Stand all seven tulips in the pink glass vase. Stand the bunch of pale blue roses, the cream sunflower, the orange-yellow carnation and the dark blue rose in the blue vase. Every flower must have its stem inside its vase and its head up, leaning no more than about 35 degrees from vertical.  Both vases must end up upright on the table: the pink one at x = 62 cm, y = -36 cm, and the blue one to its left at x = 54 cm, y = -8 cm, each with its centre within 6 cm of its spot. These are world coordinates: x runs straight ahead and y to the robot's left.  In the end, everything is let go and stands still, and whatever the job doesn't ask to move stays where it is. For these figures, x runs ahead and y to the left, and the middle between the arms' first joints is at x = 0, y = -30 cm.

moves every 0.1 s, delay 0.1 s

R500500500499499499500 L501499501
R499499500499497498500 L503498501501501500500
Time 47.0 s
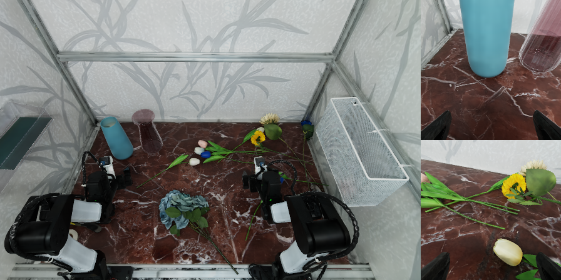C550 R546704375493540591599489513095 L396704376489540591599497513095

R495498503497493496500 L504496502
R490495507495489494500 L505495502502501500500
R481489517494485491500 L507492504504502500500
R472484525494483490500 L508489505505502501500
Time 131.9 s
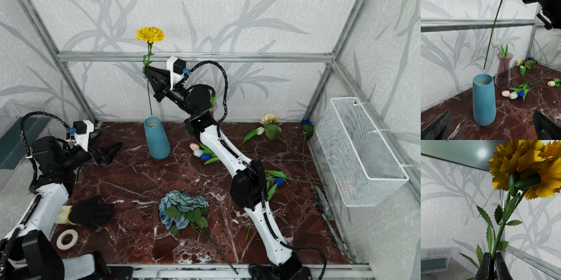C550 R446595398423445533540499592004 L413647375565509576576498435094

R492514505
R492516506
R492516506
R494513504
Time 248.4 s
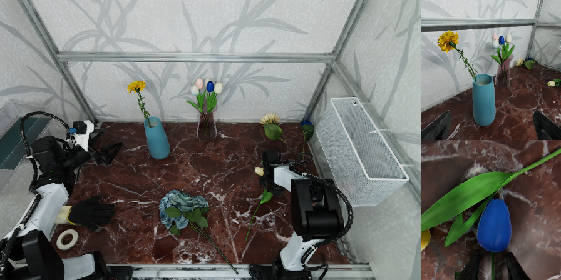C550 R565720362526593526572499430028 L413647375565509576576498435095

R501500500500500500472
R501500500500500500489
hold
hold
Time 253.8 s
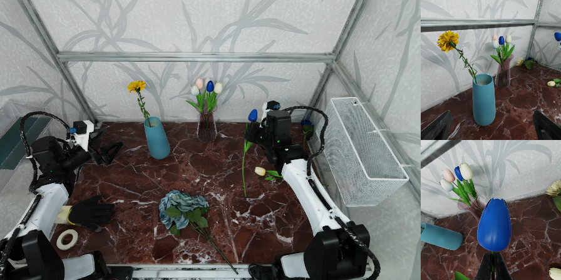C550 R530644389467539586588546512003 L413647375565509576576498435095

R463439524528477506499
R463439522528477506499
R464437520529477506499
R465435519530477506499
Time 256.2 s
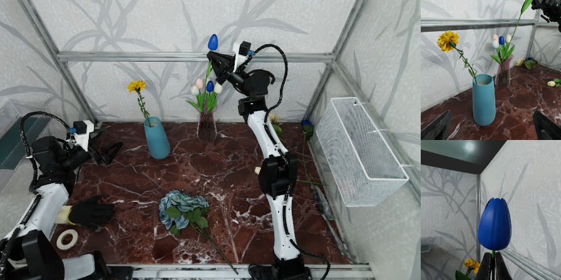C550 R495596420422452540545501589003 L413647375565509576576498435095

R497512506
R497511505
R498511505
R498511505
R498511505
R498511505
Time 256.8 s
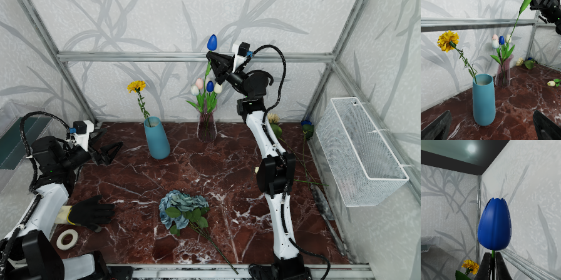C550 R494596421422451539545500590003 L413647375565509576576498435095

R498509504
R498505502
hold
R500497497
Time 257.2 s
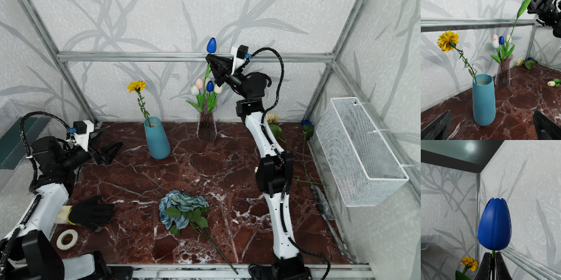C550 R494599423422452539544501590003 L413647375565509576576498435095

R500497497
R500499498
hold
hold
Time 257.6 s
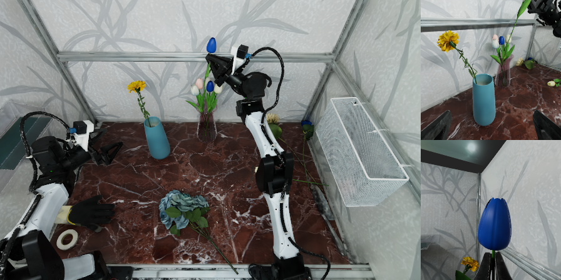C550 R494599422422451539544500590003 L413647375565509576576498435095

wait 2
R500502501499500500509
R499506503498500499500
R497515508495499498500
R495525513493499497500
R493537519490499495500
R491549526487498494500
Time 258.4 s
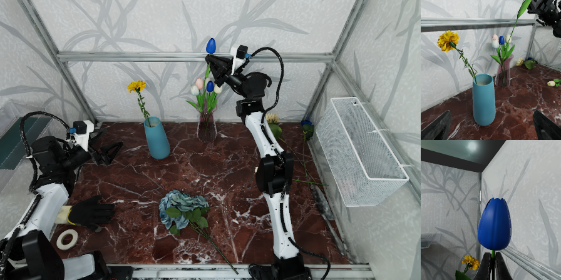C550 R493600422421453538543501590003 L413647375565509576576498435095

R491549526487499494500
R491554527486499494500
R492551524487500494500
R493541519490500494500
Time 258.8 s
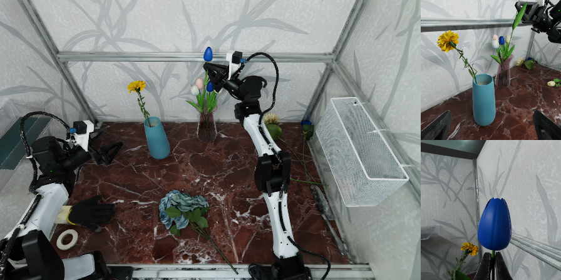C550 R491613429418462542542509590003 L413647375565509576576498435095

R493547519490500493500
R492554520490500491500
R493550518491500491500
R494554517491500489500
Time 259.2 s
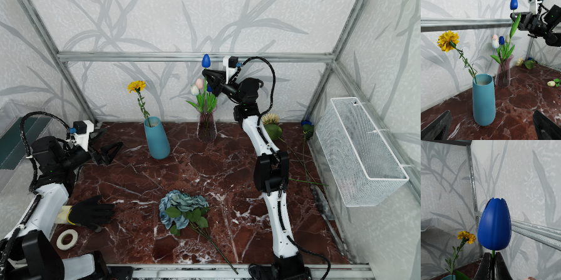C550 R489623432416470544543512590003 L413647375565509576576498435095

R495558516491500488500
R496552514493500489500
R497555514493500488500
R498555514493500488500
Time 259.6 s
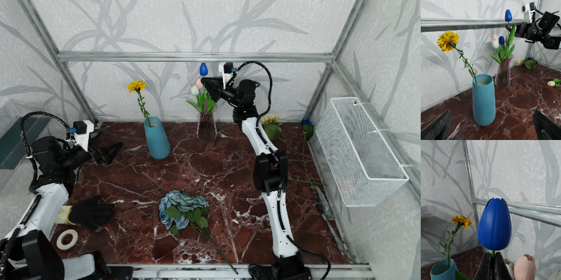C550 R488634435413480546544513589003 L413647375565509576576498435095

R499550513493500489500
R499545511494500491500
R500538509495500492500
R501530507497500494500
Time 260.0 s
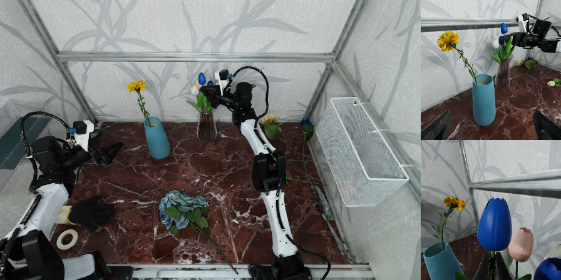C550 R486646438412492546544515588003 L413647375565509576576498435095

R501523505499500495500
R501519504499500496500
R501518506500500497500
R501519507
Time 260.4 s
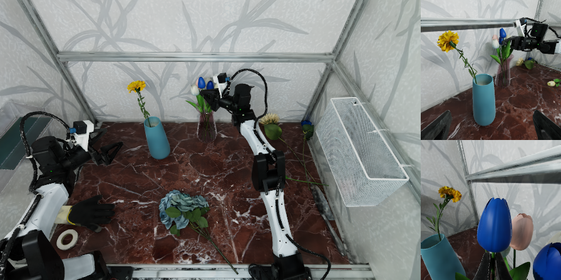C550 R486650438411495546545515588003 L413647375565509576576498435095

R501519508
R500518508
R501513507
R502508505
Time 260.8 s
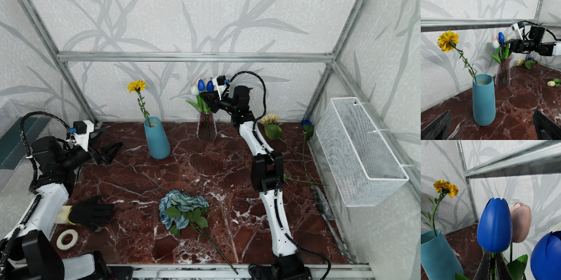C550 R486654440411496546545514588003 L413647375565509576576498435095

R503507503
R502506503
R502506503
R502506503
R503506503
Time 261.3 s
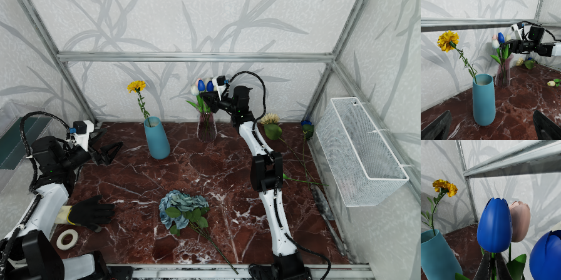C550 R486654440411496546545514588003 L413647375565509576576498435095

R502506502
R501505502
R500504501
R500503501
